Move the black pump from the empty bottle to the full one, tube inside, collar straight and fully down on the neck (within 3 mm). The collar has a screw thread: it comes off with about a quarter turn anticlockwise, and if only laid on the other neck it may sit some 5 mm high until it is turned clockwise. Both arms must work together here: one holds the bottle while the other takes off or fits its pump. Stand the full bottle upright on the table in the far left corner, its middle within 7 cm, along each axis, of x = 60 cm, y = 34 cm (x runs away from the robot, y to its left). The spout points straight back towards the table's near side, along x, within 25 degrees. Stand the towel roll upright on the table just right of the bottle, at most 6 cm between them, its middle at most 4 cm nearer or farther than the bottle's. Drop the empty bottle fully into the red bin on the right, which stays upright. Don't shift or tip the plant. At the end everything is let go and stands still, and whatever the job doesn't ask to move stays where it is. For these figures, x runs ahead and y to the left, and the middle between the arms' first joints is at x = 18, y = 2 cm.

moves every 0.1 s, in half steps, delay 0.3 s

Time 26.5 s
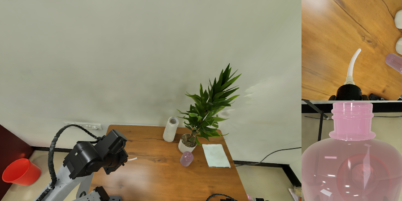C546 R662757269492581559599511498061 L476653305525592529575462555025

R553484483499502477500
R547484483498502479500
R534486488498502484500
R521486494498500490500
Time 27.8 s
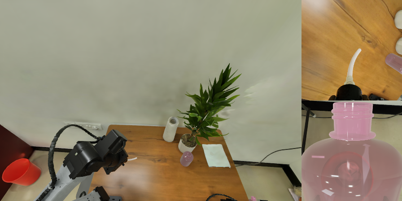C546 R669755266502581559600500498061 L476653305525592529575462555025

hold
hold
hold
hold
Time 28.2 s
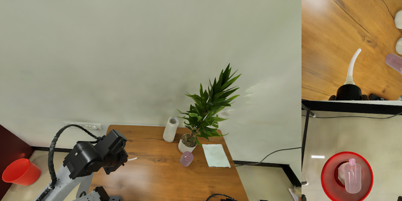C546 R669755266502581559600500498087 L476653305525592529575462555025

hold
hold
hold
hold
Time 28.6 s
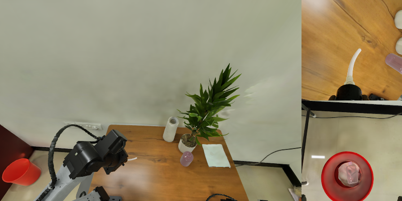C546 R669755266501581559600500498087 L476653305525592529575462555025

hold
R503480512498500501500
R510460524496502500500
R516420545493506499500
R516392567490508502500
